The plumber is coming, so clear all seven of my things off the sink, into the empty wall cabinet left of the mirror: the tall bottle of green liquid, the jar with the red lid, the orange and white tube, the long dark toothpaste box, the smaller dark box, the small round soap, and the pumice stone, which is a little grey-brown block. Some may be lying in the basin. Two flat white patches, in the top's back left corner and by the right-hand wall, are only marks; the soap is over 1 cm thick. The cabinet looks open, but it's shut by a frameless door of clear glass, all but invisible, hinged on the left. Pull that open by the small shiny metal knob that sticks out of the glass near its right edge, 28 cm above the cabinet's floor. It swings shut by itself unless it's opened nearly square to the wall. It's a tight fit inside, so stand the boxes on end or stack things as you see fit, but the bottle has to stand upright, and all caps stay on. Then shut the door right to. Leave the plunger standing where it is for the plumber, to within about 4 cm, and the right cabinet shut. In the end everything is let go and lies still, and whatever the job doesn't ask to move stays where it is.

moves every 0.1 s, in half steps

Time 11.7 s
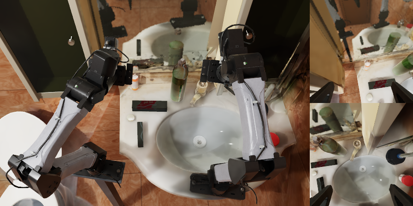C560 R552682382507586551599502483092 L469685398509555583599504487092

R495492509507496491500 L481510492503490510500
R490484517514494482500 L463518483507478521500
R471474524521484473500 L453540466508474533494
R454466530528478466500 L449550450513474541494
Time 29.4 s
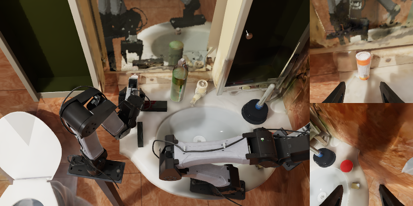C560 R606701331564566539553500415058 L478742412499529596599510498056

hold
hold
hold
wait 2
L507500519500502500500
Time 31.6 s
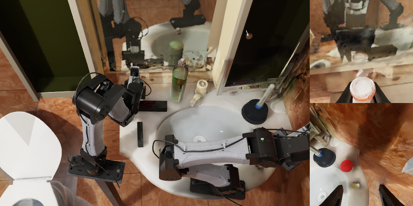C560 R606701331564566539553500415058 L479745427500530595600509498030

L500500498500500500495
L497492494498498502495
L495484491496498502495
L489466481494496503505
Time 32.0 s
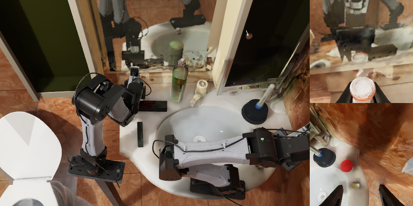C560 R606701331564566539553500415058 L479744427500530595600509498030

L483448476494492503500
L476434455492488501500
L469440435488484502500
L456452413482480502500
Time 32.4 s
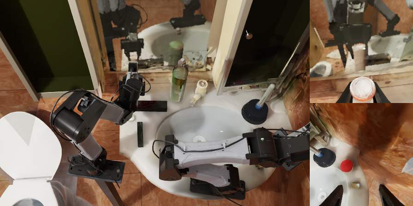C560 R606701331564566539553500415058 L479731423500528596600507498030

L440468399478476505500
L423484385475472507500
L411496376473470510500
L397502372472470514500
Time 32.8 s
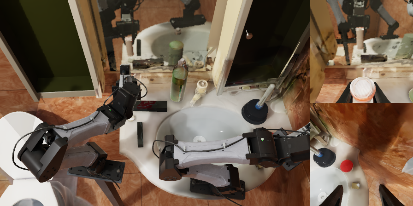C560 R606701331564566539553500415058 L474717407496531595600500504030

L387502372474472516500
L372496383476474519500
L363484395478476519500
L346476429486464516500
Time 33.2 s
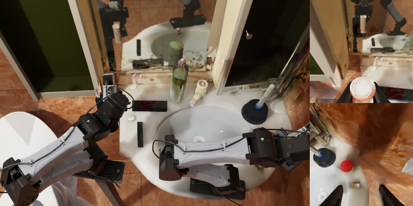C560 R606701331564566539553500415058 L463712393491535593600500509030

L337472457490454513500
L335474489496444513500
L358474506500452512500
L370476523504458512500
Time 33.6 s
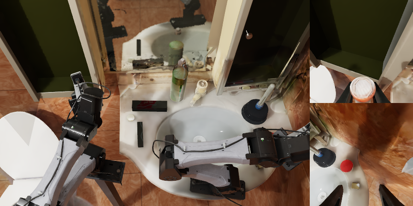C560 R606701331564566539553500415058 L434707389460536585591503541030

L372468541509460511500
L381484550505468509500
L392498552503476508500
L419502545503486506500
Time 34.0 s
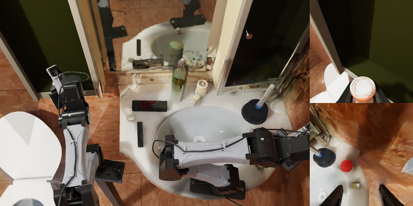C560 R606701331564566539553500415058 L410707394438536569576507565030

L440502536502492504500
L471494524504498503500
L488488514506502503500
L497478506510502503500
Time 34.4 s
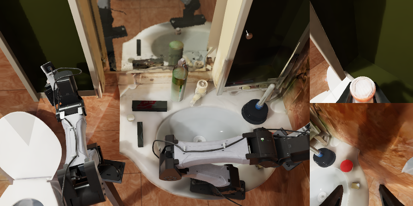C560 R606701331564566539553500415058 L403711398435538566574510567030

L498480502508500503500
L498484500508500503500
L498486498506500503500
L500488498
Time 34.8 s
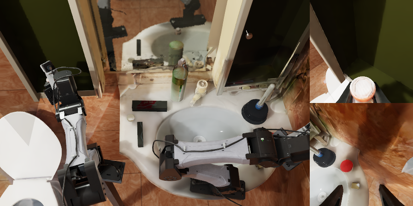C560 R606701331564566539553500415058 L402709399435536567574509567030

L499492496
L499496496
hold
L500504498
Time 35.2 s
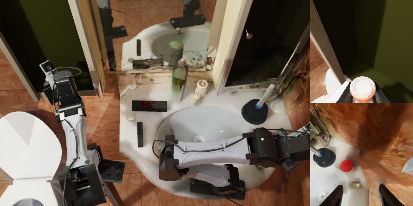C560 R606701331564566539553500415058 L402708398435534568574508567030

L500506498
L500506498
L500506498
L500506498
L500506498
L500506500
L502506500
L502504500
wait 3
L492496517502502502500
L482488533505504505500
L468490549503504506500
L459490558501504506500
L456486562499506506500
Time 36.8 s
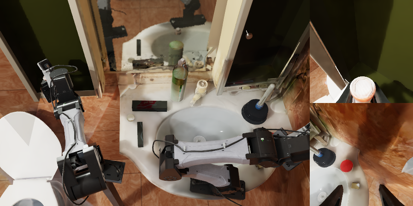C560 R606701331564566539553500415058 L398711402434536566573511567030

L454470566503506510500
L452450569509504511500
L450458569509504511500
L459468558509502509500
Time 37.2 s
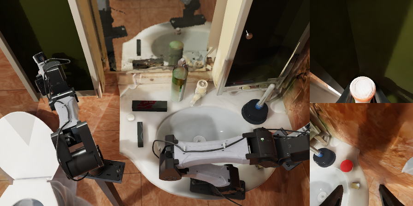C560 R606701331564566539553500415058 L391714409434538565573515566030

L469478544509502507500
L482484531509502505500
L487488522509502505500
L490492515508502503500
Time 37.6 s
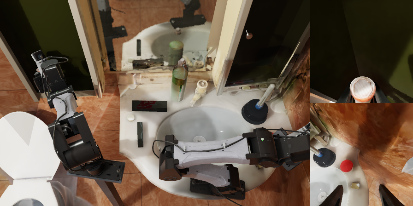C560 R606701331564566539553500415058 L388714413433536565573515566030

L494502513
L495508509
L497512506
L497510506
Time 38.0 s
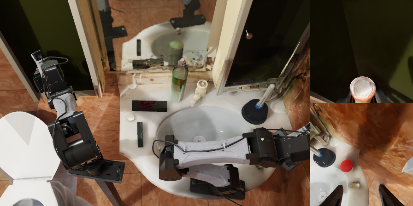C560 R606701331564566539553500415058 L388714414433534566573514566030

L495508507
L495508507
L497510506
L497508504
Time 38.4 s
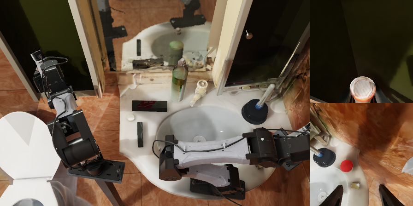C560 R606701331564566539553500415058 L388714414434534566574514566030

L499502504
hold
hold
hold
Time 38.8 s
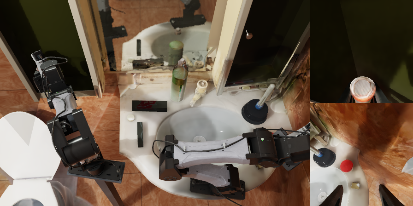C560 R606701331564566539553500415058 L388715414434534567574514566030

hold
L500500500498500500514
L500500500498500500509
L500498500498500500505
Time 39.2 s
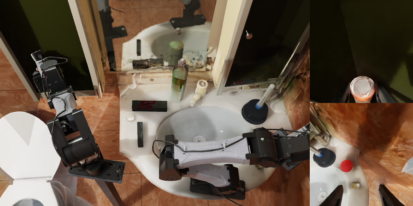C560 R606701331564566539553500415058 L387715414434534567574514566040

hold
hold
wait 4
L508496487498498498500
L517494476
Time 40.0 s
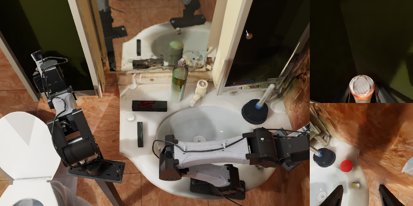C560 R606701331564566539553500415058 L388715414434535566574515566039

L527488462498496498500
L534480451
L541486440498494498500
L543502430492492497500
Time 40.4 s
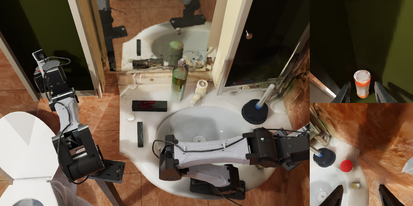C560 R606701331564566539553500415058 L392708411434532568574514565039

L552516421487492494500
L562522415483494492500
L580522403479506491500
L593524393475514491500
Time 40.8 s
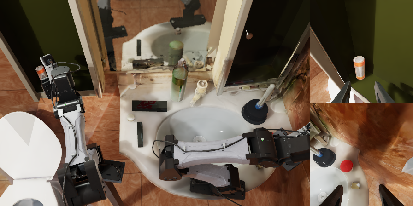C560 R606701331564566539553500415058 L404702400437532571578515561039

L609526389472528489500
L619528392470540490500
L620530414468548490500
L618528432470554490500
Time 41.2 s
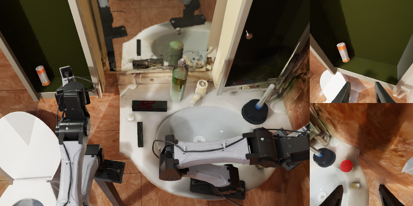C560 R606701331564566539553500415058 L427700387461538584592515536039

L620540460469556492500
L620542474473556491500
L632532489479558493511
L635524501481556492511
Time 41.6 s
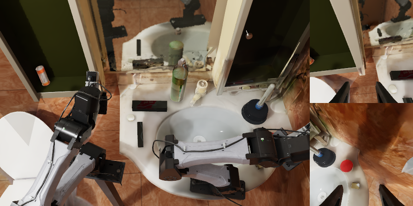C560 R606701331564566539553500415058 L452704384497549587599514495046

L648522505483554494514
L654520504487552494508
L665510499493554489512
L669500498496552484509
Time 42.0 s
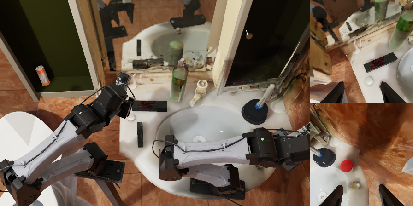C560 R606701331564566539553500415058 L477711383523560577591515461062

L674496492498550482512
L680494487498550482508
L681492481499552480512
L680490477499550480508
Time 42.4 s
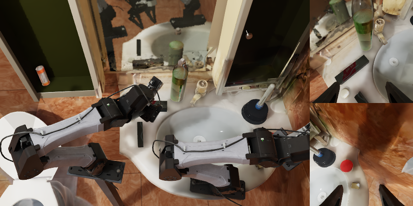C560 R606701331564566539553500415058 L500716380540564565579512439074

L680492471499552480511
L681488464501554480508
L681492462501554480506
L678498459501554480500
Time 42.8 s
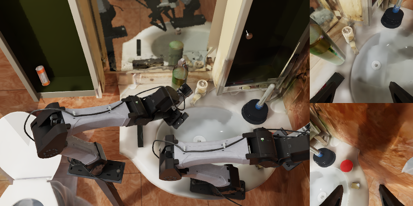C560 R606701331564566539553500415058 L529722374558566548558508419086

L677502453501554480500
L675504449501556480500
L675508447501556480500
L672510445501556480500
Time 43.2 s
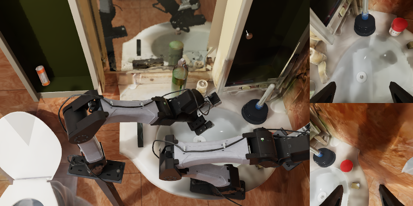C560 R606701331564566539553500415058 L555728368570565530536504407086

L668518444501554480500
L664524440501552480500
L660532443502548482500
L656538445500546482500
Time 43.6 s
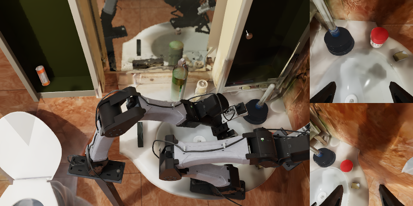C560 R606701331564566539553500415058 L576734362578561515517503401086

L641538451500538484500
L625540456500532486500
L596534461501524490500
L577528468501518490500
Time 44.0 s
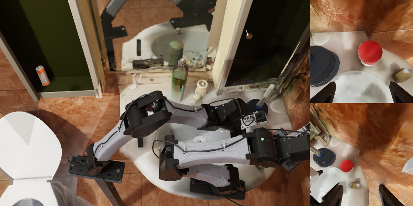C560 R606701331564566539553500415058 L598742357582557502501502400086

L545516474499512492500
L525510479499508494500
L514504482499506496500
L512504482499506496500
L512504482499506496500
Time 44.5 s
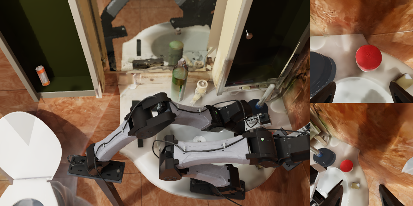C560 R606701331564566539553500415058 L601743357583556501499503400086

L512506482498506496500
L510506485498506498500
L507506489
L501502496
